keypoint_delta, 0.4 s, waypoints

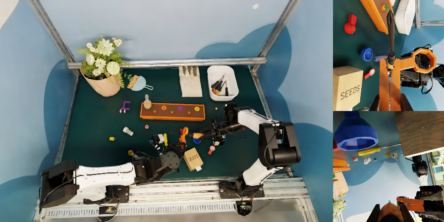R 168 815 326, -90 40 -17, 8 -23 -97, 26. L 73 767 257, 59 45 67, 34 -89 30, 22. Camera 935, 1 87 49, 100 -1 0

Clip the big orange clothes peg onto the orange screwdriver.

R500500496502490469497501521 L504503502498512492514473506
